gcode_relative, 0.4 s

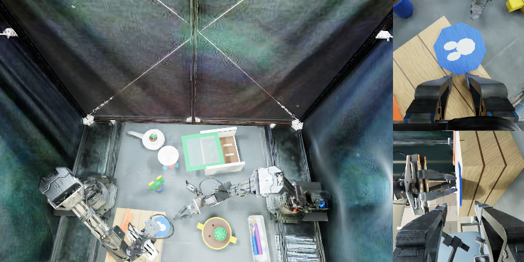R -102 64 92, -44 90 -5, 3 -5 -100, 35. L -172 163 98, 34 -28 -90, -65 -76 -1, 17. Camera -210 -10 1220, 43 -1 -90, 2 -100 2

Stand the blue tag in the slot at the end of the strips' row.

T1 G91 G1 X-6.8 Y10.6 Z-0.2 A0.0 B0.1 C-0.1 S35.7
T2 G91 G1 X0.6 Y0.2 Z-0.8 A0.0 B0.0 C0.0 S17.3
